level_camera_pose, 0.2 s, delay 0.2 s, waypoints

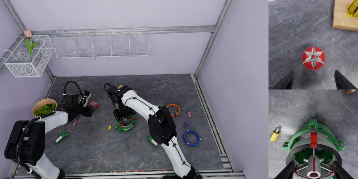R -60 814 436, 0 100 -1, 87 1 48, 68. L -291 828 528, 26 71 65, 93 0 -37, 72. Camera 888, 0 78 63, 100 1 0
R485703359500600499587501548068 L427707382526571565593500463072

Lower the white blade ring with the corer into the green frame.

R485704360499600500588501548076 L427707382525571566593501463073
